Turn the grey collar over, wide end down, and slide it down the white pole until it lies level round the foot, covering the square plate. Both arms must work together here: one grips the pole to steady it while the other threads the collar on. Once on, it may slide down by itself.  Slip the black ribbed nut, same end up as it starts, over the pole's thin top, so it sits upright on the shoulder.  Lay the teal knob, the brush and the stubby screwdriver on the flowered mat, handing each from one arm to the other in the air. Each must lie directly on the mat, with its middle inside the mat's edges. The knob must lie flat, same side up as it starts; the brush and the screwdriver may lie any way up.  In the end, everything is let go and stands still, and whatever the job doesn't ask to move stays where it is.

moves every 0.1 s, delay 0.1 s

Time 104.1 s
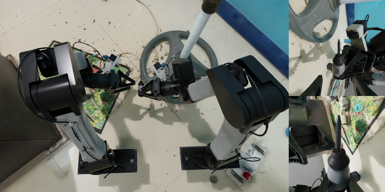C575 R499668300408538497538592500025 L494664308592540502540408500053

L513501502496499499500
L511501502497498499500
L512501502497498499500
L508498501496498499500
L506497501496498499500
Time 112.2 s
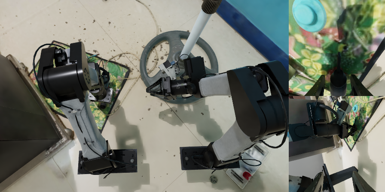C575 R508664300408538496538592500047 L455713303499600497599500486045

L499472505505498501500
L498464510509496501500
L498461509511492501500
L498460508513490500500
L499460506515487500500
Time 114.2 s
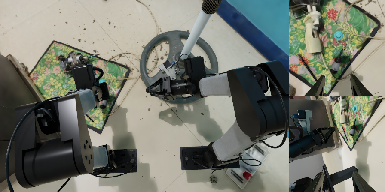C575 R508664300408538496538592500047 L455682306490592537597501524045

hold
hold
hold
hold
hold
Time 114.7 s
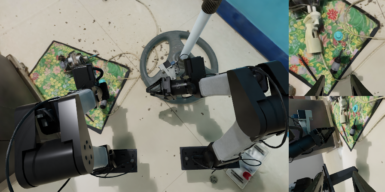C575 R508664300408538496538592500047 L455682306490592537597501524045

hold
hold
hold
hold
hold
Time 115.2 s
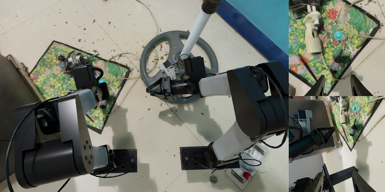C575 R508664300408538496538592500047 L455682306490592537597501524045

done
